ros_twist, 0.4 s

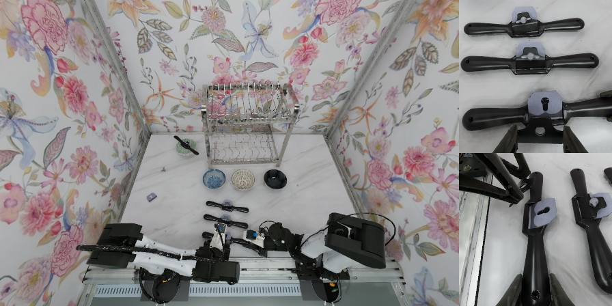R 100 -8 13, 15 84 -52, 99 -17 2, 26. L 95 94 51, 68 -22 -70, -28 -96 3, 43. Camera -113 69 887, 62 -1 -78, 0 -100 1

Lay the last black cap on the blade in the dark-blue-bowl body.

right_twist: {linear: {x: 0.000, y: 0.000, z: 0.000}, angular: {x: 0.00, y: 0.00, z: 0.00}}
right_gripper: {position: 0.000}
left_twist: {linear: {x: 0.005, y: -0.005, z: -0.033}, angular: {x: -0.03, y: -0.01, z: 0.00}}
left_gripper: {position: 0.031}
